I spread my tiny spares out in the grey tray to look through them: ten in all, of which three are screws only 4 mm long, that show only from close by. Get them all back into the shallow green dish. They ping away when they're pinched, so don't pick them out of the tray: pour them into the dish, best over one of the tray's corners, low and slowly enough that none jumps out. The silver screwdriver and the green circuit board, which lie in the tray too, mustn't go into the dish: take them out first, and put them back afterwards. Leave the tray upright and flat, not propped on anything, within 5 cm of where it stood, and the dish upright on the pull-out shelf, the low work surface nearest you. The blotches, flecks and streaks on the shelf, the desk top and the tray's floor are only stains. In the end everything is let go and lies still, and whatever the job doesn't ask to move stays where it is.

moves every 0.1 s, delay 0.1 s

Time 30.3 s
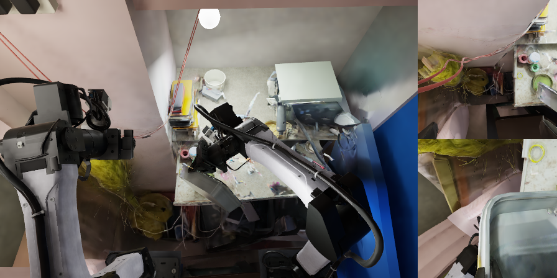C562 R484670312427566481569572487004 L441632316500590544600499501092

R497495504495497507497
R497495504495497507497
R497495504495497507497
R496495504495497507497
R496495504495497507497
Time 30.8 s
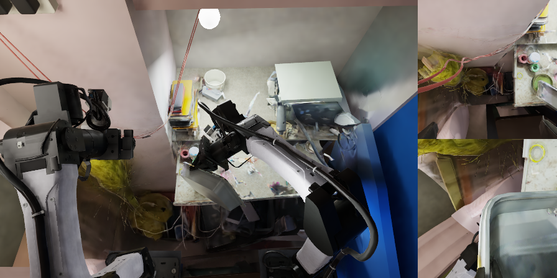C562 R485670313426563479567573484004 L441632316500590544600499501092

R496495504495497507497
R497495504495497507497
R497495504495497507497
R497495505495497507497
R497495505495498507497
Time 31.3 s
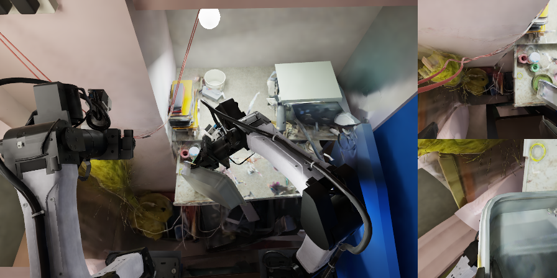C562 R485670314424560476565574481004 L441632316500590544600499501092

R497495505495498507497
R497495505494498507497
R498495506494498508497
R498496507493498509497
R499496508492498509497
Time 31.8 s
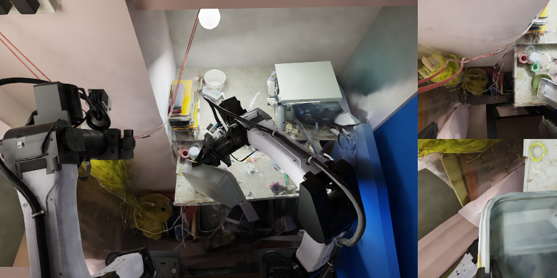C562 R486670316423557473563575478004 L441632316500590544600499501092

R499496508492498510497
R499494508493497511497
R498491506494497511497
R496491505496497510497
R494491503497498509497
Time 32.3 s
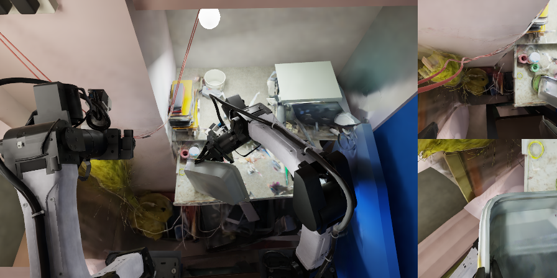C562 R488670318420552469560575472004 L441632316500590544600499501092

R494493503498498508497
R495494503497498507497
R496495503497499506497
R496496503497499506497
R497497502498499505497
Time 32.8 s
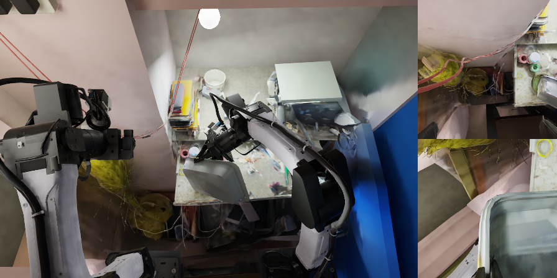C562 R487669318419548467557577472004 L441632316500590544600499501092

R497497501499499503497
R498497500
hold
hold
hold
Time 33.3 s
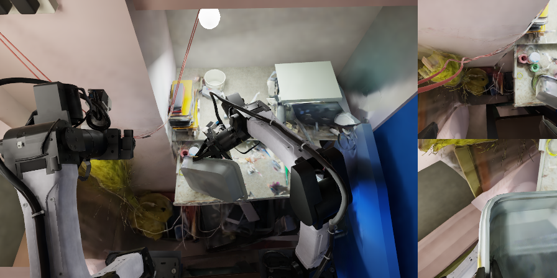C562 R486668318417545466554579471004 L441632316500590544600499501092

hold
R496495492505499497497
R492488485510498495497
R492485480517498490497
R493483473521498485497
R499490478525498480497
R505501487527499477497
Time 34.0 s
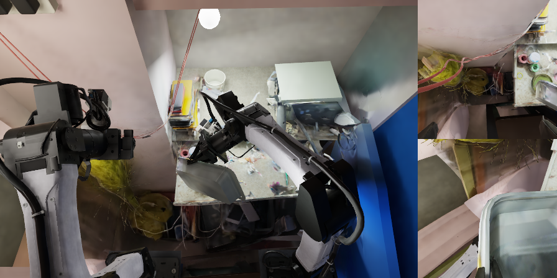C562 R483662314422555471560579488004 L441632316500590544600499501092

R514509495530496476497
R520508499534492477497
R525504502539486479497
R527501503542482482497
R533505503543479484497
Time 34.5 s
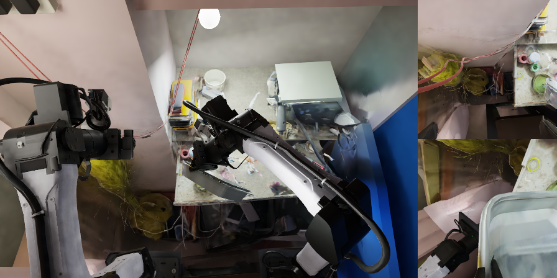C562 R486663311440579487576561522004 L441632316500590544600499501092

R538514502542477485497
R543522503541476486497
R545525504540474487497
R548528505539473489497
R551529507538473490497
